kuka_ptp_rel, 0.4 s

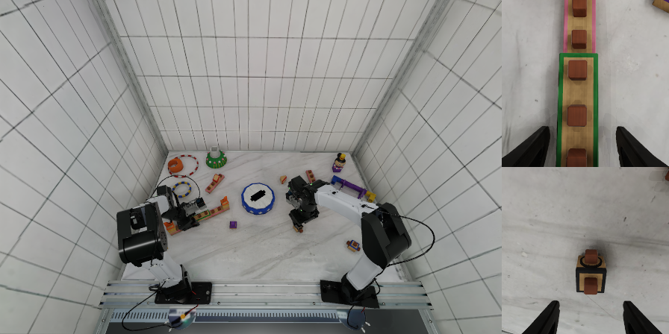R joints 35 98 67 -59 0 0, 260 -157 70, 0 1 -100, 49 -87 -1, 55. L joints 19 97 49 -37 30 80, 289 313 31, 23 -45 -86, -89 -46 0, 56. Camera -129 61 893, 65 0 -76, 0 -100 0

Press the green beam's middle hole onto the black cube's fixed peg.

R: PTP_REL {A1 0.00, A2 0.00, A3 -0.10, A4 0.00, A5 0.00, A6 0.00}
R: GRIP(55.6)
L: PTP_REL {A1 0.07, A2 0.01, A3 0.06, A4 -0.06, A5 0.00, A6 0.05}
L: GRIP(55.1)
